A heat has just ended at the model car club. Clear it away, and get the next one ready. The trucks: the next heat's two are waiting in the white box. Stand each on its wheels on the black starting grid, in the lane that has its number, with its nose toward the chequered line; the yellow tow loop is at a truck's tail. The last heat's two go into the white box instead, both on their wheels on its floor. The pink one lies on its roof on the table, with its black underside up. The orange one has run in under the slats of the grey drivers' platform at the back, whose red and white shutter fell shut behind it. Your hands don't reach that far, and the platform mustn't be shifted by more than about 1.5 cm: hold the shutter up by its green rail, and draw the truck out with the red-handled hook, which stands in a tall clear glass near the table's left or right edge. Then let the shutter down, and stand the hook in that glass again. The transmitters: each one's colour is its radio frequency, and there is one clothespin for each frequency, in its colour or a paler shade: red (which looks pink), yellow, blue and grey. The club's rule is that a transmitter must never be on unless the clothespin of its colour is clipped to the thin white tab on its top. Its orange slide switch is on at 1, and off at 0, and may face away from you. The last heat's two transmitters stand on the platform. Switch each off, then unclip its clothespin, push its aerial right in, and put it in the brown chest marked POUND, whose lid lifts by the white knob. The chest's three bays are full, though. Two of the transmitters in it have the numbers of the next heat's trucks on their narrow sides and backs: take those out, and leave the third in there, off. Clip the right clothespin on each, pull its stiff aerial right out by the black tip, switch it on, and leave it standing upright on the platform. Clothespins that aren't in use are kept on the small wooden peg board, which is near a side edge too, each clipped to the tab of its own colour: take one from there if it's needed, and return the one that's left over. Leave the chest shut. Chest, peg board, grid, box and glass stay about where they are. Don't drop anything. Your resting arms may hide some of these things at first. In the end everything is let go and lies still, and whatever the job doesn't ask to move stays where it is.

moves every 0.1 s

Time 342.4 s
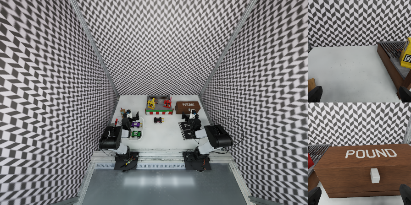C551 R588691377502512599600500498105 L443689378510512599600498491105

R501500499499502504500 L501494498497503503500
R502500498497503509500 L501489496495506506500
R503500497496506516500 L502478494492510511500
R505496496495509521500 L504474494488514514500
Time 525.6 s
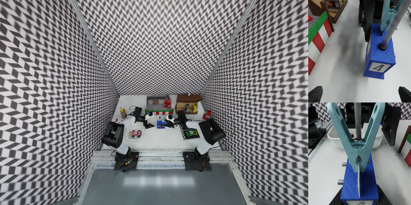C551 R521697347404529499499502600034 L498696353586550507513491401104

L503512499497498500500
R501499500 L502510498
R501498500 L502507496
R500497500 L502505496
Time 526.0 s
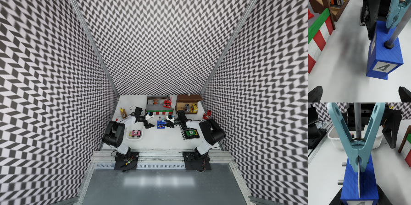C551 R521696347404529499499502600034 L498698353586550508515490402104

R500497501 L502505495
R500497501 L502506495
R500497501 L501505495
R500497501 L501503497
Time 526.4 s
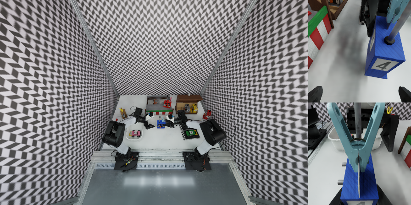C551 R521695347404529499499502600034 L498699352586551507515489402104

hold
hold
hold
hold
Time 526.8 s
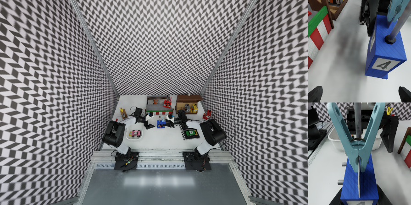C551 R521695347404529499499502600034 L498699352586550508515489402104

L504501499
L507503498
L512505498
L515507499
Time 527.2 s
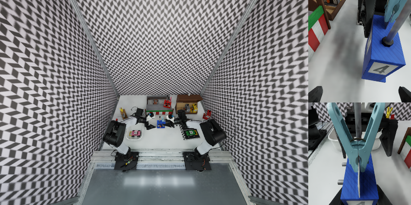C551 R521695347404529499499502600034 L501700351587550505513488402104

L517508502
L518508504500498501500
L514506507
L510503508
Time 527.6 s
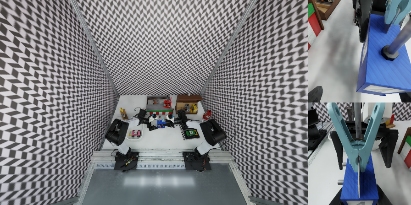C551 R521695347404529499499502600034 L507703350586550503512486402104

L505501513502497500500
L504499516502498500500
L503498517
L504494519503498500500
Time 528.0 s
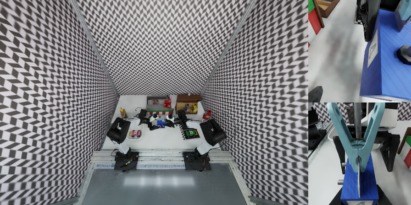C551 R521695348404529499499502600034 L508705351586550503513485402104

L506492517504498500500
L508493514503499500500
L512494512503499500500
L514494510503499500500
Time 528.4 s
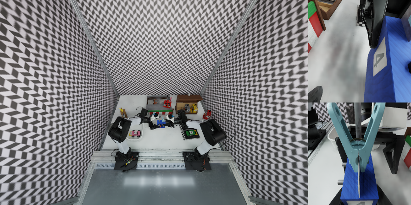C551 R521695348404529499500502600034 L510705353586550503513484402104

L514493510504498500500
L510493511504498500500
L510492512504498500500
L511492512504498500500
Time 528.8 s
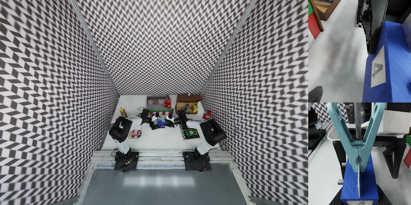C551 R521695348404529499500502600034 L513705353586551503513484402104

L512492512504498499500
L513492512504498499500
L511492512504498499500
L510491512505498499500
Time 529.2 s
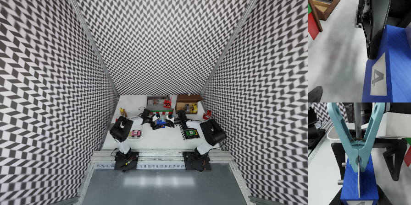C551 R522696348405530500501503600034 L514706353586551503514483402104

L509490512505499499500
R499498499 L509489512506499499500
R499498499 L507489513506499499500
L504491512505498499500
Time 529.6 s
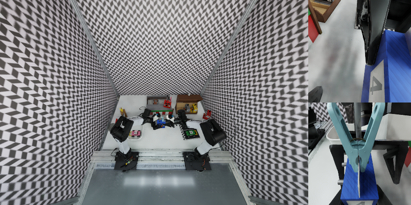C551 R521695348404530500501502600034 L516705353586551503513484402104

L503491511504499499500
R499500497 L503492510504499499500
R499501496 L503493508503499499500
R498502495 L502494506503499499500
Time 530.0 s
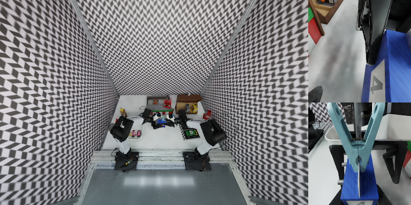C551 R522695349404529501502500600034 L516705354586551504514485402104

R498502494 L502495506503499499500
R498503494 L502495505503499499500
R498502494 L502495505503499499500
R498502494 L502495505503499499500
R498503494 L502495505
R498502494 L502495506503499499500
R498502494 L502495505
R498502494 L502495505503499499500
R498502494 L502495505
R498502495 L501495505
R498502494 L492494505503500499500
R498502494 L483494504504500499500
R498503494 L470490501504501499500
R499503495 L458488498504501499500
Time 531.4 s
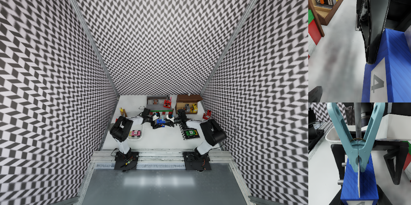C551 R521693349404528501500498600034 L513703354586550503512487402105

R502505496497500499490 L460489497503500500500
R504509494495500498490 L462486492503501501500
R504510493494500498490 L466484486501502503500
R505508497496501498490 L474476476501506507484
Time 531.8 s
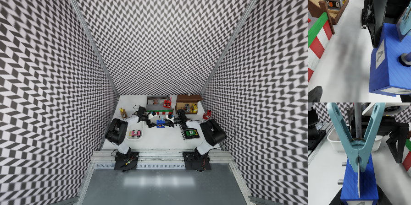C551 R520694348404528499499501600034 L504698355586551507513492401101

R504505499 L481470473502508509484
R503503501 L487470475502508510491
R501498507503502500490 L489480470499508511481
R500495510506502501490 L488494466494507512481
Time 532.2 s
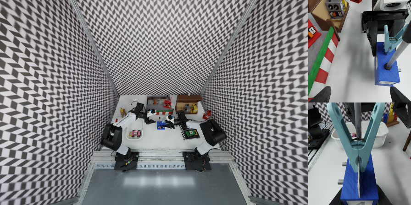C551 R521696345405530496498507600034 L501685355583555509509503400076

R500495510506502501490 L490500465492507511490
R500495510505502501490 L491499467493507510500
R499496508504502501490 L491498471494506508500
R499497507503502500490 L492498473495505507500
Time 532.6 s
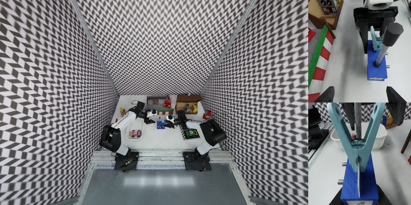C551 R521696346404529497498503600034 L501682352579562506505504400071

R500498506 L492499474494505506500
R500499505 L493499474494505506500
R500499504 L493499475495505506500
R500499503 L494499475495504505500
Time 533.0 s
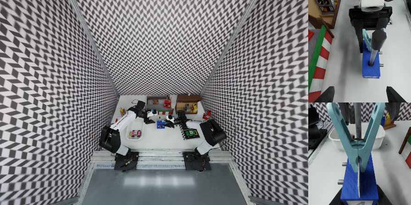C551 R521695347404529498499502600034 L500679350576565505503505400071

R500499502 L493501477494504504500
L493503479494503503500
L494505480494503502500
L494507480494503502500
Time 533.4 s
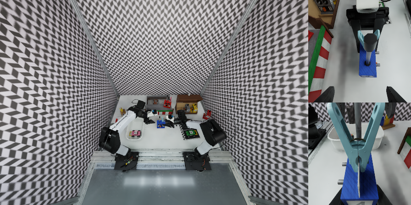C551 R521695347404529499500501600034 L500678350575566505502505400071

L494506480494503502500
L494506480494503502500
L495506482494503502500
L496507485494502501500
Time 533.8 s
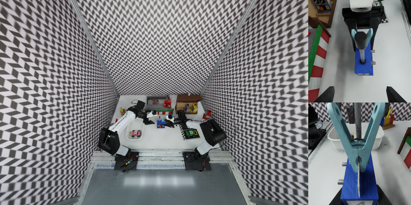C551 R521695347404529499500501600034 L499678347574567503500504400071

L498508489495501501500
L499505493496501500500
L501500497
L502498500
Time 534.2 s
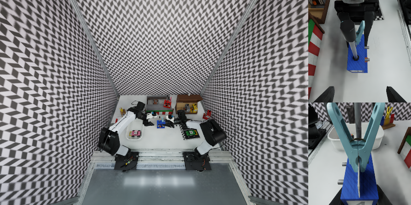C551 R521695347404529499500502600034 L498680344573568499500500400071

L502498501
L501498501
L501498502
L501499502
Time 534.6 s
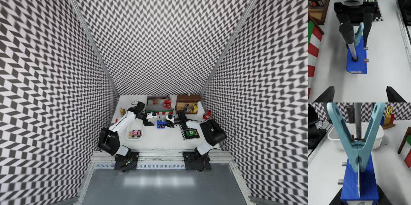C551 R521695347404529499500502600034 L499680344574567499499499400071

L501499502
L500499502
L500499502
L500499502
L500499502
L501508506500497497508
L501518509498495494508
L500530512496493491519
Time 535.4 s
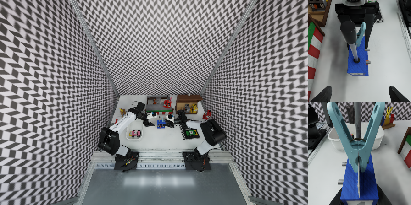C551 R521695347404529499500502600034 L499682345576565500500500400081

L500534513494492490515
L501531515494492489508
L503520513497494491500
L503515512498495492513
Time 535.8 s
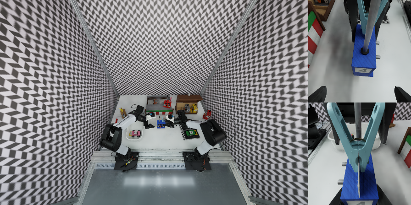C551 R521695347404529499500502600034 L499691348581558502506494400096

L502513510498495493513
L501516508497495494507
L499517506496495495500
L500514506496496496500
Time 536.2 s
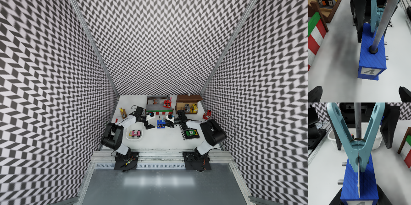C551 R521695347404529499500502600034 L499695350584554504509493401105

L499513506497496496500
L499513505497497496500
L499515504496497497500
L499513503496497498500
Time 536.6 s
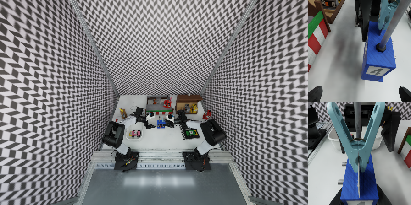C551 R521695347404529499500502600034 L500697351586550505511491401105

L498510501497497499500
L498507500497498499500
L498507499497498500500
L498506499497498500500
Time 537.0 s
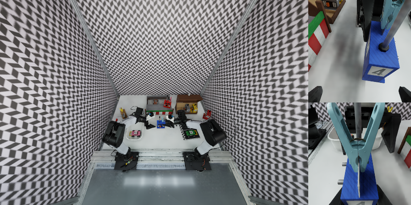C551 R521695347404529499500502600034 L500697352587550506511491401105

L497507499497498500500
L497507499497499500500
L498505500
L500503500
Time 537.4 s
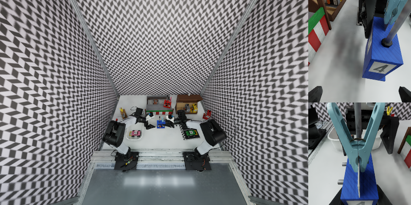C551 R521695347404529499500502600034 L499699352587550505513489401105

hold
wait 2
L503501499
L505503499
L509506500
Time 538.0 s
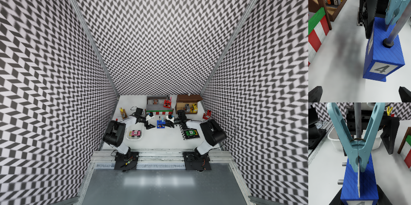C551 R521695347404529499500502600034 L500699352587549506513488402105

L512509500
L516510500
L516510501
L513508504502498502500
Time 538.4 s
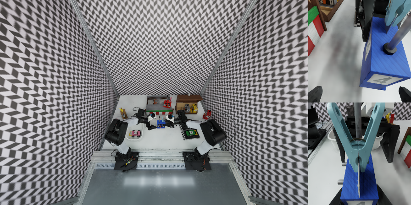C551 R521695347404529499500502600034 L504702351588548503511486402105

L509507507502497502500
L506505510502497502500
L504505512502497502500
L503503515502498503500
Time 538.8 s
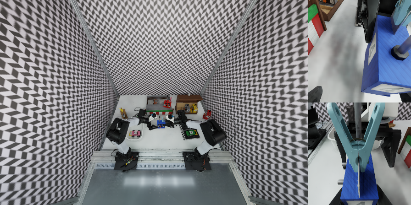C551 R521695347404529499500502600034 L506704352587548504512485402105

L504500520503498502500
L504497519504498502500
L502497514503498502500
L505498508503499502500
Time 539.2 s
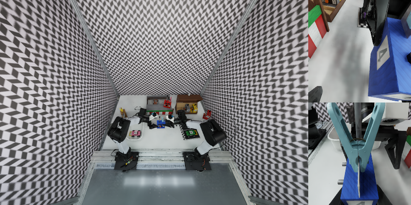C551 R521695347404529499500502600034 L507704354588548504512486402105

L509498508503499502500
L514498508503498502500
L517497509503498502500
L513497510504498502500
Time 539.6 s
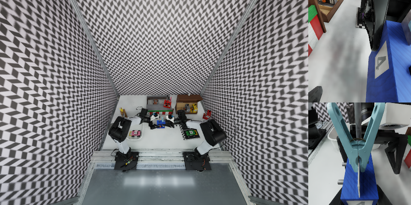C551 R521695347404529499500502600034 L510704354587549503511485402105

L511496511504498502500
L511496511504497501500
L513496511504498501500
L514496510504498501500
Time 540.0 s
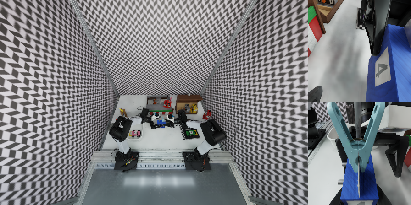C551 R521695348404529500500502600034 L512704354587549503512485402105

L513495510504498501500
L513495510504498501500
L511495510505498501500
L509495510505498501500
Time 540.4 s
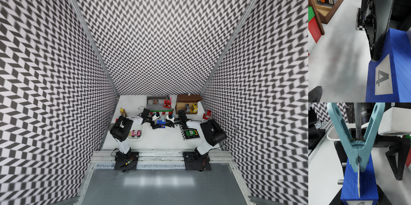C551 R522695348404530500501502600034 L514705354587549503512484402105

L508494510505498501500
L508494509505499501500
L508494509505499500500
L508494509505499500500
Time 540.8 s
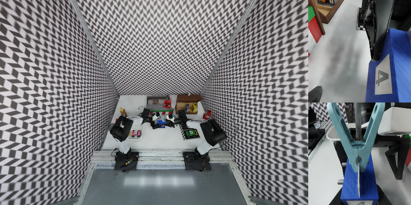C551 R522696348405530500501502600034 L514705354587550504513485402105

R498499499 L507494509505499500500
R498499498 L507494507504499500500
R497498496 L506494505504500499500
R496498495500497501490 L506494504503500499500
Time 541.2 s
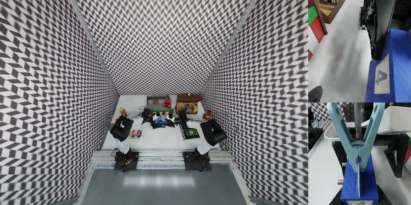C551 R522696349405531502503502600034 L515705355586551505514486402105

R496498495501497502490 L506493504503500498500
R496497495501497502490 L505493504503500498500
R496497495501497502490 L505493504503500498500
R496497495501497502490 L505493504503500498500
R496497495501497502490 L506493504503500498500
R496497495501497502490 L505493504503500498500
R496497495501497502490 L505493504503500498500
R496497495501497502490 L505493504503500498500
R496497495501497502490 L496494502503501498500
R496497495501497502490 L487495501503502498500
R496497495501497502490 L473493498503503497500
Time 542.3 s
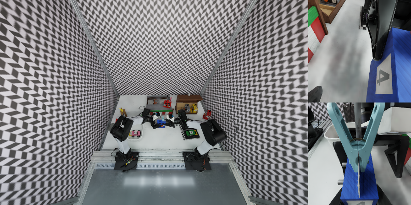C551 R522696349405530501502501600034 L514705356586551506514487402105

R497498495500497502490 L461490494502504497500
R500500498 L457484488501504499500
R503503498497500499490 L457479485501503501500
R504506497495500498490 L469471479502506505483
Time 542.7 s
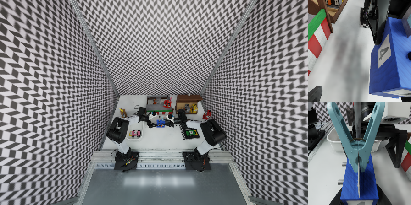C551 R520694348404528500499498600034 L504700355586551505512490401102

R504507498495501498490 L479467474503508508483
R503506499497501498490 L487468476503509509491
R503504502 L488472478502508509481
R502503503 L488483476499507510481
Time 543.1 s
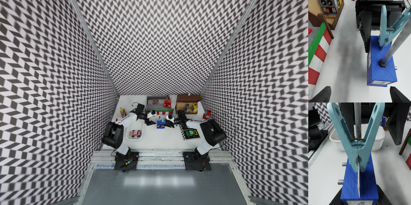C551 R521695347404528497498503600034 L502689353583555504506498400075

R501502503 L489489475498506510490
R501502503 L489490477498505509500
R501502503 L489489480499504507500
R501501503 L489490483499503506500
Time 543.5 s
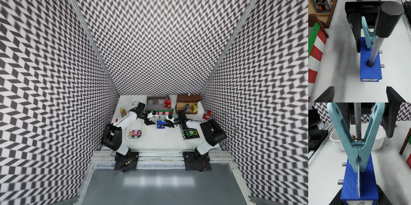C551 R521695347404529497498503600034 L501685350579561501502499400070

R501501503 L490491484499503505500
R500501503 L491491485499503505500
R500501502 L492490486499503505500
L492490486500503504500
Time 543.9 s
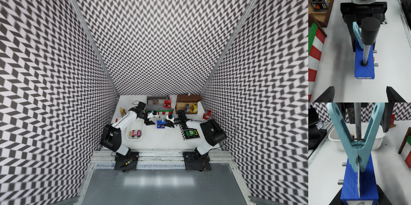C551 R521695347404529499499502600034 L501683348577564499500500400070

L491493487499502503500
L491496488
L492497490
L492497491
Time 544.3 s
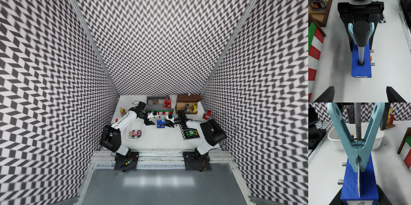C551 R521695347404529499499501600034 L501682347576565499499499400070

L493496492
L493496492
L494496493
L495497495
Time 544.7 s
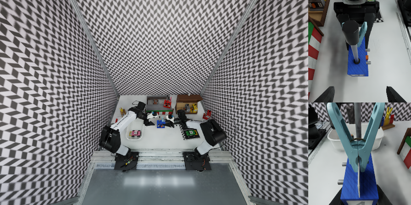C551 R521695347404529499499501600034 L500681345575566498498499400070

L497499497
hold
hold
hold
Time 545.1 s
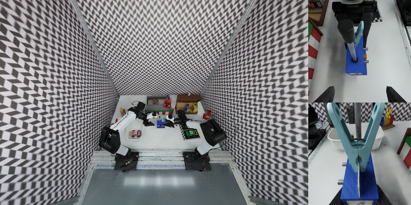C551 R521695347404529499499501600034 L499681345575566497497499400070

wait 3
R504489503500504500490
R508478507500509500490
R513460514500516501490
R517447521500522501490
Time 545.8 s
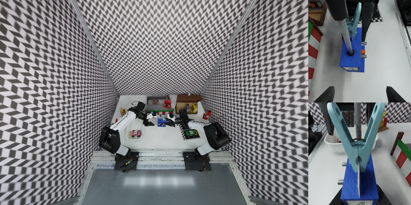C551 R523688349404528508508498600034 L499681345575566497498499400070

R515448530498525501490
R511456537496527500490
R503471547495526499490
R497479553496525500490
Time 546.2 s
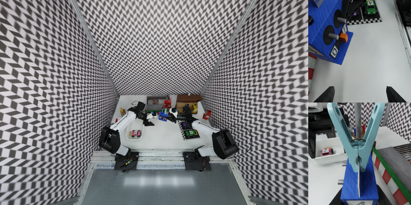C551 R526676359409528530530499595034 L499681344575566497497499400070

R495483551498523500490
R489492551498520501490
R486494552500519501490
R484492555503518502490
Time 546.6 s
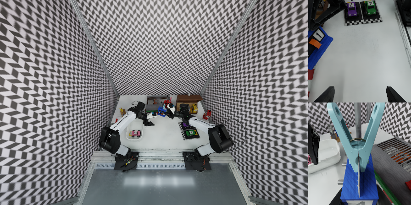C551 R524678371416533543546502589034 L499681345575566497497499400070

R482489556505517503490
R481486556506516503490
R481484553506515503490
R477484549506513504490
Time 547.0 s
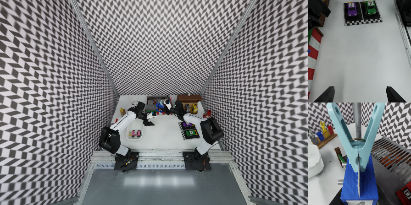C551 R518680385422534553557502582034 L499681345575566497497499400070

R473485547506511504490
R475485539506508504490
R472486537505506503490
R469486536505505504490
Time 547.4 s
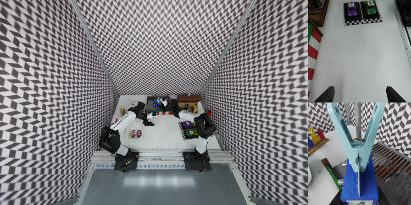C551 R511681396425533558561501579034 L499681345575566497497499400070

R472485531505504504490
R470490529504504503490
R471494528503504502490
R473492528503504502490
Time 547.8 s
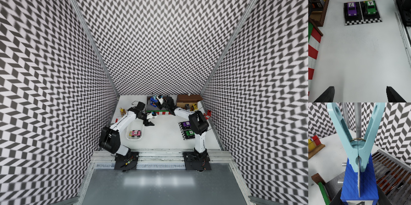C551 R502681403425531559562499579034 L499681345575566497497499400070

R477496524502503502490
R481499520501503502490
R483499519502503502490
R485498516502503502490
